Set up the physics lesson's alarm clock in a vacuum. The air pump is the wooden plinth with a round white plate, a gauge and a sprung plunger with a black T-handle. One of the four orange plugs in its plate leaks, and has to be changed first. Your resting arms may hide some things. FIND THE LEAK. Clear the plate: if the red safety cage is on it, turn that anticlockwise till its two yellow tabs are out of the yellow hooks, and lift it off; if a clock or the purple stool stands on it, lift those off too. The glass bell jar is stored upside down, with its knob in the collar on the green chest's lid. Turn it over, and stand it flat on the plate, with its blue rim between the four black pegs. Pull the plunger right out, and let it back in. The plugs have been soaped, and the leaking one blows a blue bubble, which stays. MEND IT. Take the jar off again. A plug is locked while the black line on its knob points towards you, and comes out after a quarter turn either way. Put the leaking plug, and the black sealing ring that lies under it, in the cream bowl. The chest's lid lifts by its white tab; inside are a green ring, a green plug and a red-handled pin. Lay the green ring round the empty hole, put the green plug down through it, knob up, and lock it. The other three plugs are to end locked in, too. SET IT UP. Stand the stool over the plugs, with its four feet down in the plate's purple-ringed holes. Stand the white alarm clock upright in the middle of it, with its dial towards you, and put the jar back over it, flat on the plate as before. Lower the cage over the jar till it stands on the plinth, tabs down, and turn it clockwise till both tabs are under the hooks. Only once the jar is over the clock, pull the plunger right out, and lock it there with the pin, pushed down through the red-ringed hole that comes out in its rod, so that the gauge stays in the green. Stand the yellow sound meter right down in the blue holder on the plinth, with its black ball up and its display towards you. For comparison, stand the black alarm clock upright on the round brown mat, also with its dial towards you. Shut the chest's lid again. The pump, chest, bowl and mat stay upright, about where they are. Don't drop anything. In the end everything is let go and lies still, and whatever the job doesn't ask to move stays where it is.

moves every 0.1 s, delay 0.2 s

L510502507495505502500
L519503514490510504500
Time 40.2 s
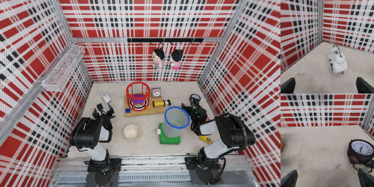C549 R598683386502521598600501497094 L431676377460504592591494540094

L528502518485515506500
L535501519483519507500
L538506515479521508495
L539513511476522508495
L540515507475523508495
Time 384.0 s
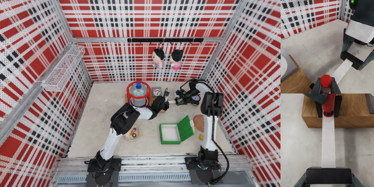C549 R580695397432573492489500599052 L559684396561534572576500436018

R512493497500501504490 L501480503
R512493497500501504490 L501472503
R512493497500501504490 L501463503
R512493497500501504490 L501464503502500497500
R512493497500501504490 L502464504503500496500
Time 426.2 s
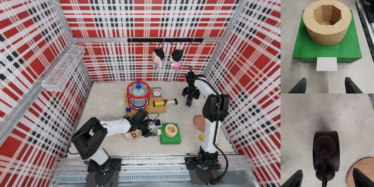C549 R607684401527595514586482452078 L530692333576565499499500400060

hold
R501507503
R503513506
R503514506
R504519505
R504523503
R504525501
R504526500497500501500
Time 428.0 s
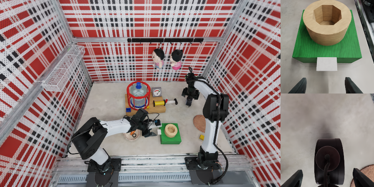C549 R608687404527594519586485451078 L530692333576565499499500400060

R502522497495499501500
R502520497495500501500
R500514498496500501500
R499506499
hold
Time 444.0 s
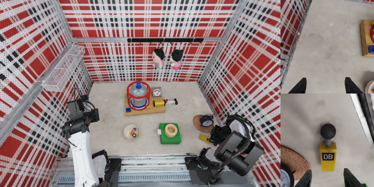C549 R623697323487599509446500416050 L430649345488572569598499519060

L493492492502494502500
L494493494501495501500
L495493496501496501500
L496493497502496501500
L496493498502497502500
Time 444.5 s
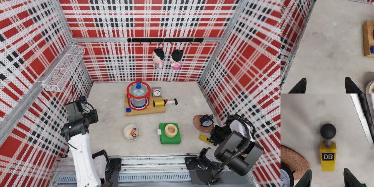C549 R623697322487599509446500416050 L429649342485571568597499523060

L496494498502497502500
L497494499502498502500
L498495499
L499497500
hold
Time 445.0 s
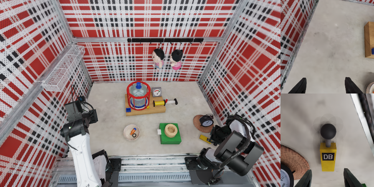C549 R623697322487599509446500416050 L428648342483571569597499525060

hold
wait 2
R498503501
R497507502
R497510503
R499511504
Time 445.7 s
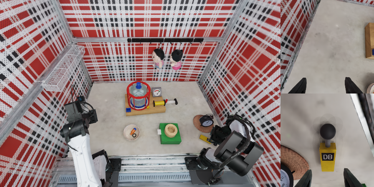C549 R623697322487599508446500416050 L428647342482570569597500526060

R500511506
R500510506
R500510506
R500510505
R500509505
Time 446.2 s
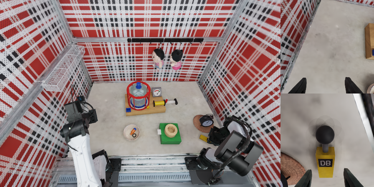C549 R622701322487599509447500415050 L428647342481570569597500526060

R500509505
R500509505
R500510504
R500510504
R500508504
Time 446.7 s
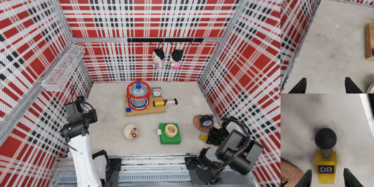C549 R621704323487599509447501415050 L428647342481570569597500526060

R500507504
R500505504
R500504503
R500503503
R500502503
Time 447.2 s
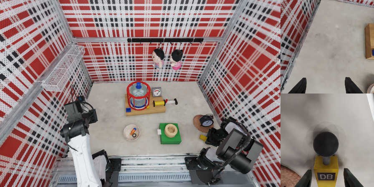C549 R621706323487599509447501416050 L428647342481570569597500526060

R500502502
R499502502
R500501502
hold
hold
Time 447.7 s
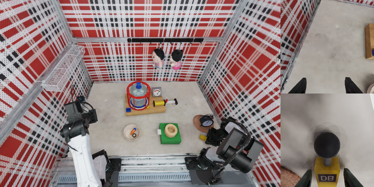C549 R621707323487599509446501416050 L428647342481570569597500526060

hold
hold
R500500501500500500466
R500500500500500500466
R500500500500500500482
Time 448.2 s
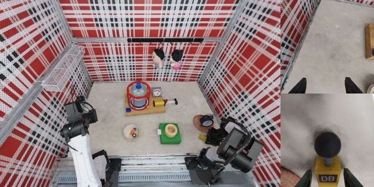C549 R621707323487599509446500416034 L428647342481570569597500526060

R500499500500500500489
R500499500500500500489
R500499500500500500489
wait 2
R500494500
R501488500
R501479500
R502471501
R501477500
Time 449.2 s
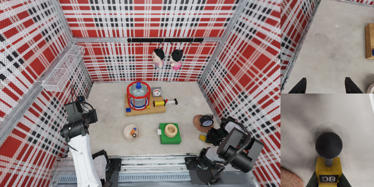C549 R621706323486599508446499416028 L428647342481570569597500526060

R499486498
R497495496
R499497497
R500497499
R501497500
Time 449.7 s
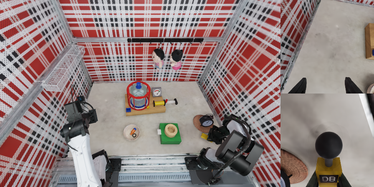C549 R621700324487599509446500416028 L428647342481570569597500526060

R501497500
R502497501
R502497501
R501498501
hold
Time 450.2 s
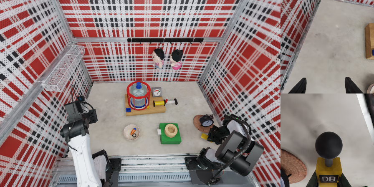C549 R621700323487599508446500416028 L428647342481570569597500526060

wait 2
R498489503503495495490
R495479506506490490490
R492467509508486486490
R491463509508484485490
R489463510506484484490
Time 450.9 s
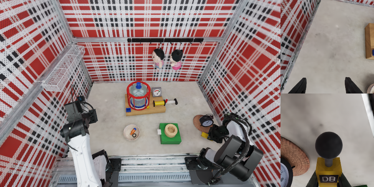C549 R620695325492599514451508413028 L428647342481570569597500526060

R487465511506485484490
R485466515506485484490
R486467518507488483490
R485468522508489483490
R485469525509490482490
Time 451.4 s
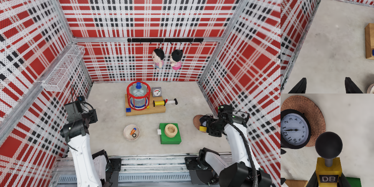C549 R612679331505596527481527406028 L428647342481570569597500526060

R484470528510492482490
R484470530511492481490
R483471531512493482490
R482474531512494482490
R489480525511497486490
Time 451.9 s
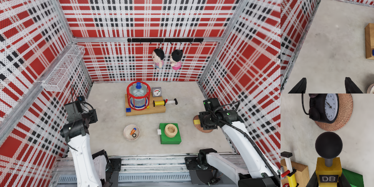C549 R599665341516590541514539409028 L428647342481570569597500526060

R486480525512497486490
R482478526514495486490
R482479524513495488490
R478480524514495488490
R475480523514494487490
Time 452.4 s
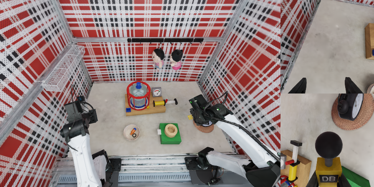C549 R590660347522584550533542415028 L428647342481570569597500526060

R475482521513495489490
R473482520514495489490
R470482519515494488490
R472484517514494490490
R470485516514494489490
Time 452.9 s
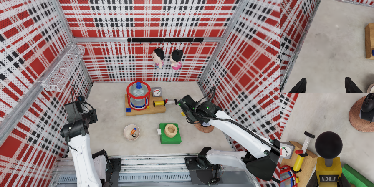C549 R579656351525575561551543426028 L428647342481570569597500526060

R467485515515493489490
R468486513514493490490
R466488513514492489490
R464487512515492488490
R466488511514492489490
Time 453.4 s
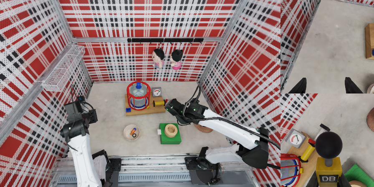C549 R565653354524566571567542439028 L428647342481570569597500526060

R463489511514491489490
R462489510514491488490
R464488510514492490490
R461490509514491489490
R460490509515490489490
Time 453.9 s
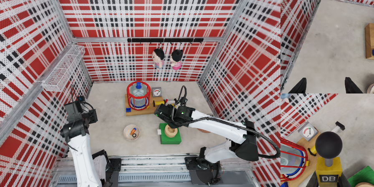C549 R550652355520556581581537454028 L428647342481570569597500526060

R462490508514491490490
R459491509514490490490
R456490510515490490490
R459490509514491491490
R456491509514490491490
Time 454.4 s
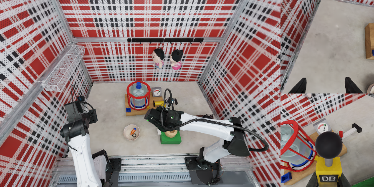C549 R534653356513544589592528473028 L428647342481570569597500526060

R454490510514489490490
R458491509514490492490
R456493510514490491490
R455495510514490490490
R460499509512491491490
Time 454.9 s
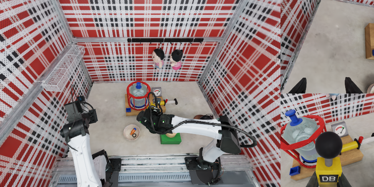C549 R518652359502533594598517492028 L428647342481570569597500526060

R458502509512490490490
R456501509512489491490
R459502508511490492490
R457505510508493496490
R454505512506496500490
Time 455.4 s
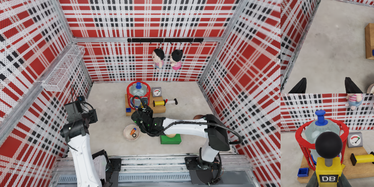C549 R505653362494524597600503506028 L428647342481570569597500526060

R450503514504498504490
R464501510503499505490
R470508511503499505490
R472516514502500505490
R465523520502500505490
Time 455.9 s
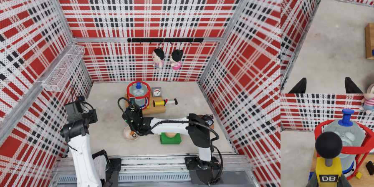C549 R490657367490521597599496511028 L428647342481570569597500526060

R473520515502500504490
R483522517502500504490
R491520518502500506490
R490520520503501507490
R490521518503501507490
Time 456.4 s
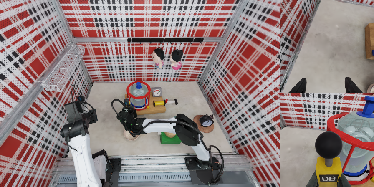C549 R481666372489521597599495513028 L428647342481570569597500526060

R490516513503500506490
R492512510502500506490
R494508508503500507490
R494507507503500507490
R496510508502501506490
